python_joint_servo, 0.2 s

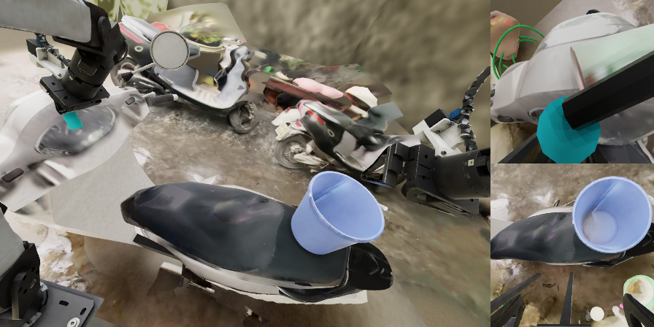R joints -14 78 99 -83 -7 -11, 281 -278 1314, 48 1 -88, -2 -100 -2, 93. L joints 14 106 84 -61 -31 -60, 340 404 1126, -2 53 -85, 97 -20 -15, 27. Camera 9 5 1504, 70 -8 -70, 20 -93 32
right.servo_j([-0.241, 1.357, 1.722, -1.448, -0.124, -0.187])
right.gripper.move(0.093)
left.servo_j([0.239, 1.856, 1.474, -1.061, -0.548, -1.052])
left.gripper.move(0.027)

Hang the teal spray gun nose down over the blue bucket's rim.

left.servo_j([0.138, 1.709, 1.468, -1.071, -0.573, -0.954])
left.gripper.move(0.000)
